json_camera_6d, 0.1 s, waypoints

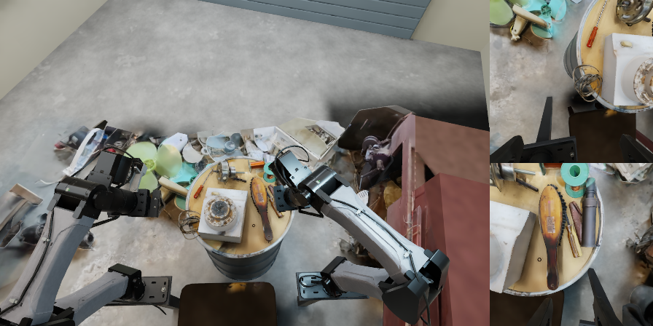R 121 105 795, -9 21 97, 99 -12 11, 40. L -271 117 759, 19 24 95, 98 -4 -18, 92. Camera 925, -2 -52 -86
{"right": {"position": [0.121, 0.105, 0.795], "rotation": [-0.138, -0.970, 0.200, 0.987, -0.118, 0.113], "gripper": 0.040}, "left": {"position": [-0.271, 0.117, 0.759], "rotation": [0.010, -0.970, 0.242, 0.983, -0.035, -0.183], "gripper": 0.092}}

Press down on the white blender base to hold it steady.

{"right": {"position": [0.130, 0.106, 0.792], "rotation": [-0.147, -0.970, 0.193, 0.987, -0.133, 0.087], "gripper": 0.038}, "left": {"position": [-0.271, 0.118, 0.759], "rotation": [0.011, -0.970, 0.242, 0.981, -0.036, -0.189], "gripper": 0.092}}
